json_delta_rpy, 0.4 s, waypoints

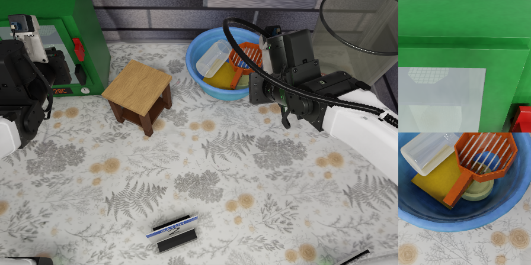R 416 -154 203, 70 11 -70, 16 -99 0, 0. L 475 324 232, 95 9 -29, 10 -99 0, 0. Camera -3 -2 709, 49 -2 -87, 0 -100 2

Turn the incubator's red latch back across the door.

{"right": {"position": {"x": -0.1, "y": 0.1, "z": -0.2}, "rotation": {"roll": 0.0, "pitch": 0.1, "yaw": 0.0}}, "left": {"position": {"x": -1.8, "y": 0.0, "z": -3.2}, "rotation": {"roll": 0.0, "pitch": 0.7, "yaw": 0.1}}}
